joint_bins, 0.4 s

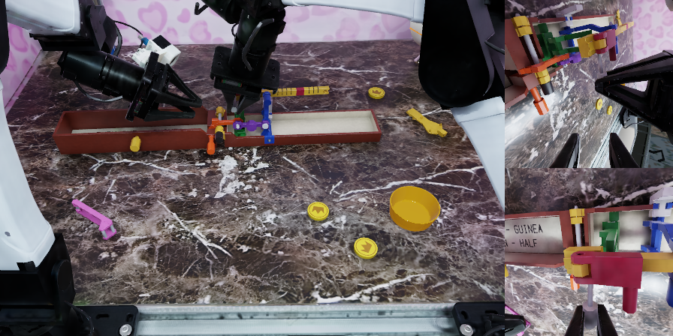R joints 46 131 121 -62 -4 51, 346 83 108, 14 26 -95, -4 -96 -27, 10. L joints -1 104 67 -49 60 5, 325 153 124, 2 -87 -50, -16 -50 85, 27. Camera -219 45 540, 70 1 -72, 0 -100 -2

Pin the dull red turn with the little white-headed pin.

127 130 131 127 128 127 10 128 128 128 128 128 128 71
